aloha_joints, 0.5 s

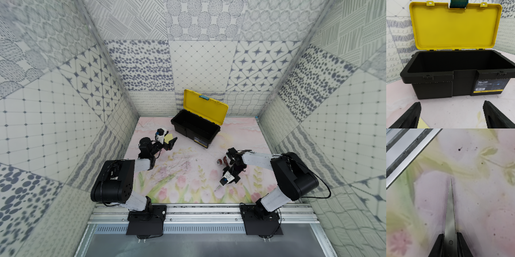R joints 22 97 43 -47 -32 -110, 156 -142 14, -35 43 -83, 78 63 -1, 16. L joints 0 92 30 55 39 5, 405 201 173, 77 -63 -10, -63 -78 1, 79. Camera -44 61 802, 63 -1 -78, -1 -100 1
[0.007, 1.608, 0.526, 0.960, 0.680, 0.094, 0.90, 0.378, 1.694, 0.752, -0.818, -0.556, -1.917, 0.18]

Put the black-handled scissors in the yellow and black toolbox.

[0.007, 1.608, 0.526, 0.960, 0.680, 0.094, 0.92, 0.375, 1.579, 0.880, -1.027, -0.538, -1.862, 0.00]
